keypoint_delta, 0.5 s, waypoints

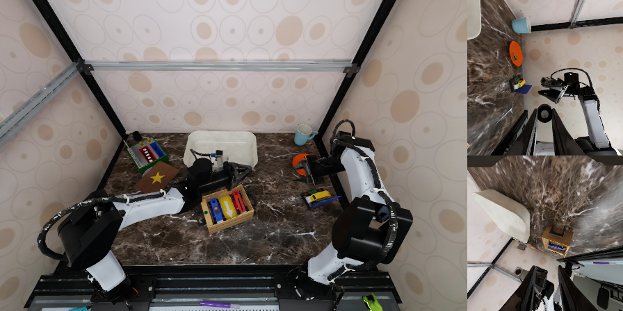R 234 588 389, -61 76 21, 21 41 -88, 34. L 58 557 390, 90 11 42, 13 -99 -2, 21. Camera 795, 1 77 64, 100 -1 0

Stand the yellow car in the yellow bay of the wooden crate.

R530513507553546485562529471 L488470513504560474492534484
